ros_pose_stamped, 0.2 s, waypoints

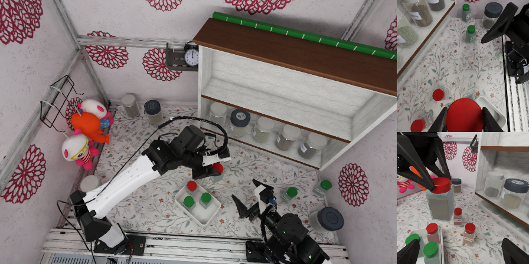R 166 -164 262, 78 61 -10, 62 -79 2, 93. L 226 -62 300, 9 -73 -67, -99 -10 -3, 41. Camera -91 -3 982, 57 2 -82, 5 -100 1
right_pose: {position: {x: 0.1658, y: -0.1645, z: 0.2625}, orientation: {x: -0.698, y: -0.247, z: -0.637, w: 0.214}}
right_gripper: {position: 0.0932}
left_pose: {position: {x: 0.2259, y: -0.0618, z: 0.3000}, orientation: {x: 0.673, y: -0.620, z: 0.308, w: 0.260}}
left_gripper: {position: 0.0405}

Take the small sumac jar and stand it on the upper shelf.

right_pose: {position: {x: 0.1687, y: -0.1561, z: 0.2633}, orientation: {x: -0.689, y: -0.241, z: -0.645, w: 0.227}}
right_gripper: {position: 0.0934}
left_pose: {position: {x: 0.2236, y: -0.0641, z: 0.3013}, orientation: {x: 0.647, y: -0.648, z: 0.286, w: 0.282}}
left_gripper: {position: 0.0284}
